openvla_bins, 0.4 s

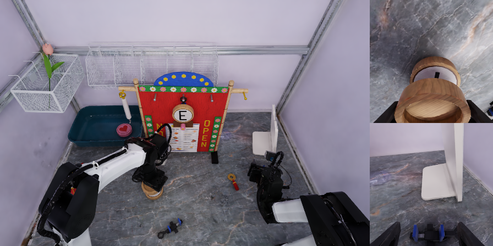R 332 175 832, 25 -46 85, 97 19 -18, 65. L -135 248 786, -2 68 74, 88 36 -30, 78. Camera 817, 2 -67 -75

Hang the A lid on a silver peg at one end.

128 128 128 128 128 128 189 128 128 128 128 128 128 181
